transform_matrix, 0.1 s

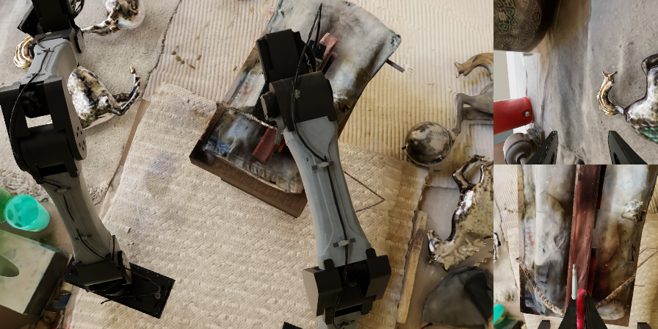R 366 11 356, 29 7 -95, -5 -100 -9, 9. L 435 590 196, 28 74 -61, 2 -65 -76, 49. Camera 24 -43 1229, 25 9 -96, 35 -94 0
right matrix: 0.955 -0.050 0.294 0.366 -0.073 -0.995 0.068 0.011 0.289 -0.086 -0.953 0.356; gripper: 0.009
left matrix: 0.959 0.019 0.284 0.435 -0.205 -0.646 0.736 0.590 0.197 -0.763 -0.615 0.196; gripper: 0.049

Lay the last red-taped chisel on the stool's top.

right matrix: 0.935 -0.140 0.327 0.376 -0.157 -0.987 0.027 0.042 0.319 -0.077 -0.945 0.348; gripper: 0.000
left matrix: 0.959 0.020 0.284 0.435 -0.205 -0.645 0.736 0.590 0.198 -0.764 -0.615 0.196; gripper: 0.050
